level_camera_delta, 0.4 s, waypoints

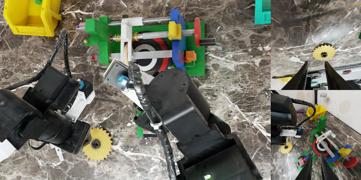R -159 512 54, -67 57 48, 58 0 82, 22. L -348 635 -52, -3 98 -21, 93 -5 -35, 43. Camera 692, -31 95 8, 95 32 0

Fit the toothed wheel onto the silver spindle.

R501502501499500499501 L511492492497499506501
